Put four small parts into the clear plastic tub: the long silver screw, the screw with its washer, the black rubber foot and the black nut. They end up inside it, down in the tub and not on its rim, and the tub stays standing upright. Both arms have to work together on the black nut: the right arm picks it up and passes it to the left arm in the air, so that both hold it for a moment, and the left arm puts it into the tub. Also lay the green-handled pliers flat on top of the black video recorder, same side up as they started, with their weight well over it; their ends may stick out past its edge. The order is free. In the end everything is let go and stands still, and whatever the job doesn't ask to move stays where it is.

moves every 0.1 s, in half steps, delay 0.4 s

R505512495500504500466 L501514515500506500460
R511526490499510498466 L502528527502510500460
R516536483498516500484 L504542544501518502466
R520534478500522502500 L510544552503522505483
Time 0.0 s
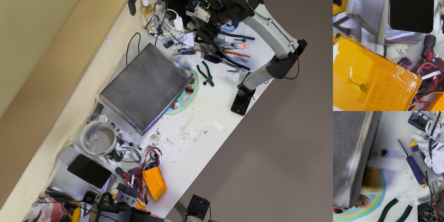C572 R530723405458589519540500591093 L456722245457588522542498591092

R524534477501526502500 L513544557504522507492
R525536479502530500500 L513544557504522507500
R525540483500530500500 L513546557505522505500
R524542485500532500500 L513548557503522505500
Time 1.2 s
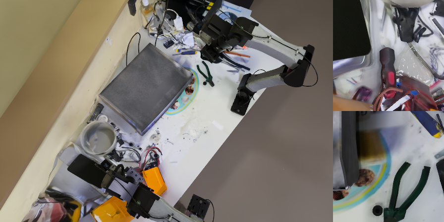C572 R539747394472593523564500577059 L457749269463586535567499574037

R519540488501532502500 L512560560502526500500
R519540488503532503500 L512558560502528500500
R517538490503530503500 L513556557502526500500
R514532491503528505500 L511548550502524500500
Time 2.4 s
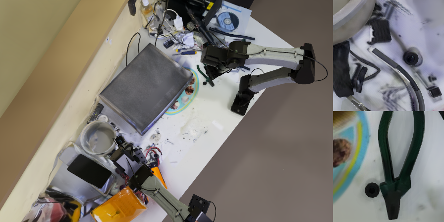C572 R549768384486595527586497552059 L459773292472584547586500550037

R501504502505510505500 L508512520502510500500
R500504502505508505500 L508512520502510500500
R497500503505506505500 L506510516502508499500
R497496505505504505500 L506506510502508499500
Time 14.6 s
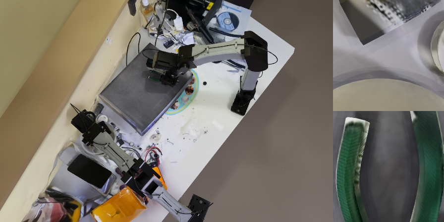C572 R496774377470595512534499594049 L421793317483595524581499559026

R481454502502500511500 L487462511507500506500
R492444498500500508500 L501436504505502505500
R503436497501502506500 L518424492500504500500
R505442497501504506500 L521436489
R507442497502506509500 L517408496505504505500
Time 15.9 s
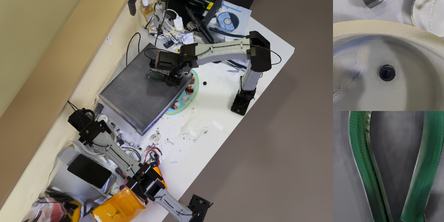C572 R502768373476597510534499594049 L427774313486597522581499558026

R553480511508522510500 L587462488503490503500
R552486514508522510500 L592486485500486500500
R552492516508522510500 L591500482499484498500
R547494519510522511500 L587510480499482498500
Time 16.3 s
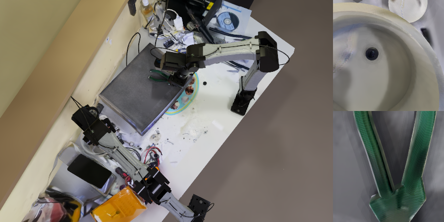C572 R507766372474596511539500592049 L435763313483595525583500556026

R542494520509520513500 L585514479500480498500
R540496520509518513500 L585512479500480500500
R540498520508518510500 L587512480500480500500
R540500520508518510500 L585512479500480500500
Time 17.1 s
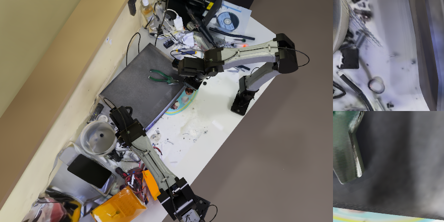C572 R524771372475595517551498586049 L463766312480595523576500565026

R538506523510520511500 L577524477500478502500
R538506523509520513500 L576526475500474502500
R538506523509520513500 L574526474500472502500
R538506521509518513500 L573528476501468502500
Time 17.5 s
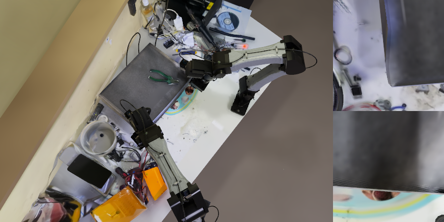C572 R531775373475595519555498584049 L477769311479595522572500569026

R538508521508518510500 L572530476501466502500
R534506520508518510500 L564530474501466502500
R530504521508518510500 L553526476501468502500
R526502521508516508500 L540520477501472502500
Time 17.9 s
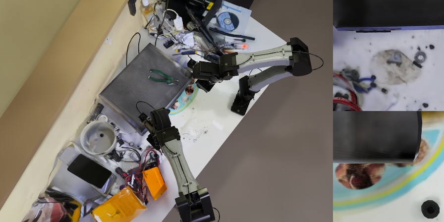C572 R539778375474594522560498580049 L491774310476595520566501575026

R516498518508514508500 L524512479501480502500
R514496518509512506500 L517512479501482504500
R514496518509512506500 L517514479501484504500
R514496518509510506500 L519514480499486504500
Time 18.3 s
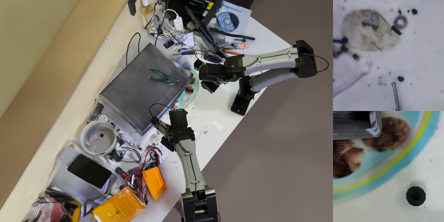C572 R544781375473593524564499577049 L502778309474595517557501582026

R514496518507510506500 L517514479499488504500
R515496516507510506500 L513514479497490503500
R515496516507510504500 L514518477497490503500
R514496518507510504500 L512518476495490503500
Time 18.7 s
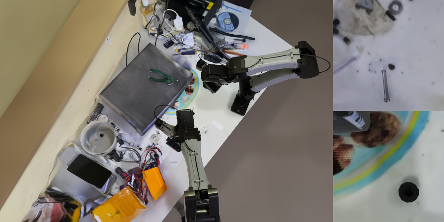C572 R546782376473593525566499575049 L505779309472595516552500585026

R512496517509510504500 L512518476495492503500
R508494516509508506500 L505516479495494503500
R506492516507508506500 L501516478495494503500
R505492515507508504500 L497518477493496503500
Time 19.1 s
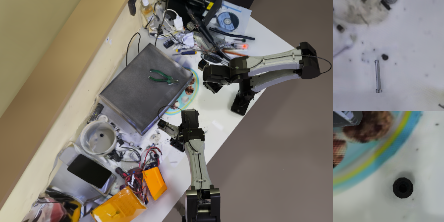C572 R547783376473593525567499574049 L508780309472594517549499587026

R505492515507508504500 L497516477493496503500
R505492515507508504500 L497516477493498503500
R503492513505506503500 L497516477493498503500
R502494509503504503500 L498512483
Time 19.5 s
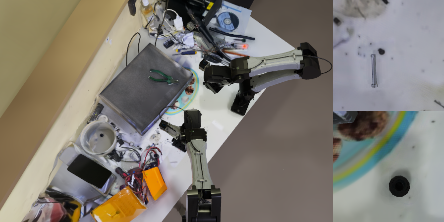C572 R548783376473593526568499574049 L509780309471594517547499588026

R503498505 L500504492
L501500496
hold
hold
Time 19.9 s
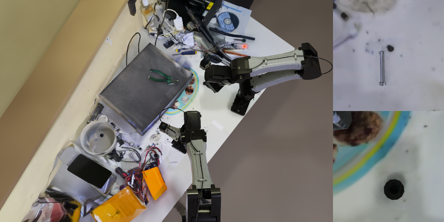C572 R548782378472592529569498572049 L509782307471595514546501589026

hold
hold
R494514507500500500494 L491512504
R489526512500500500494 L482526508
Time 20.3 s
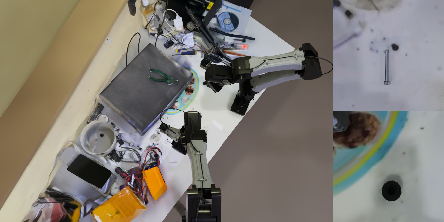C572 R548782378472591529569498572049 L509782307470594513546502589026

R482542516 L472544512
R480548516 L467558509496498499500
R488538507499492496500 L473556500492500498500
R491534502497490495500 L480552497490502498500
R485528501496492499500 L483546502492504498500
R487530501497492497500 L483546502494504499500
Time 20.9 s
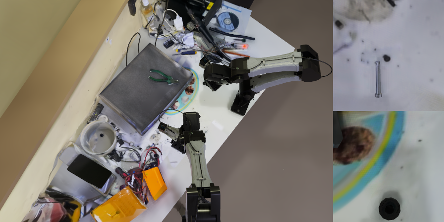C572 R546788382471590532572499569044 L506786309469594517545498589026

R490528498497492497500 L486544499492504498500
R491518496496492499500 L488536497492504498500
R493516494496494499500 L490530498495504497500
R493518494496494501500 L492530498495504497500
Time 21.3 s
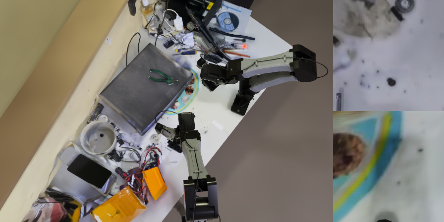C572 R545793383473591532572497569044 L504792310469594516544499590026

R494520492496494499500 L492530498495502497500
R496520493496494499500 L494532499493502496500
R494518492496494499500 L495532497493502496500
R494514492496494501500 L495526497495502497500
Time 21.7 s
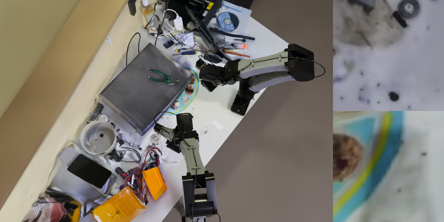C572 R544796384473591532571497570044 L502794310469594516545500590026

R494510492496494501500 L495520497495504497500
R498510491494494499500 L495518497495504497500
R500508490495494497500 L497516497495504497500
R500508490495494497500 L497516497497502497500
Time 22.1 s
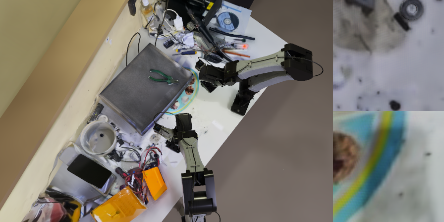C572 R544798384472591532571497570044 L502797310469594515544500590026

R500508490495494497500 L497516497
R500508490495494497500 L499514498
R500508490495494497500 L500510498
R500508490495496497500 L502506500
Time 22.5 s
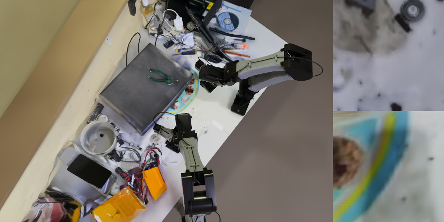C572 R544798384472590532571498570044 L502797310468594515545501589026

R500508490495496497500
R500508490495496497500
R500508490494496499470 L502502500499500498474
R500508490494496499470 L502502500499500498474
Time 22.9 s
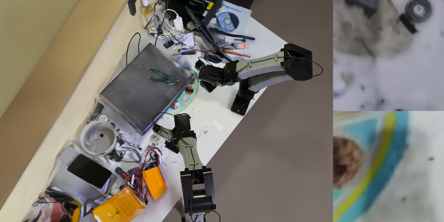C572 R544798384472590532571498570044 L501798310469594514545502589026

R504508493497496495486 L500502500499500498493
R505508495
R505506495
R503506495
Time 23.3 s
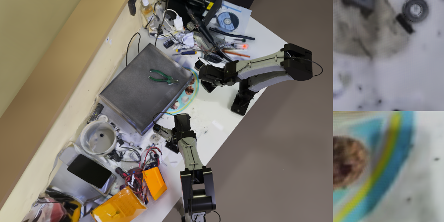C572 R543798384471591531571499571023 L502798310470594514546501589004

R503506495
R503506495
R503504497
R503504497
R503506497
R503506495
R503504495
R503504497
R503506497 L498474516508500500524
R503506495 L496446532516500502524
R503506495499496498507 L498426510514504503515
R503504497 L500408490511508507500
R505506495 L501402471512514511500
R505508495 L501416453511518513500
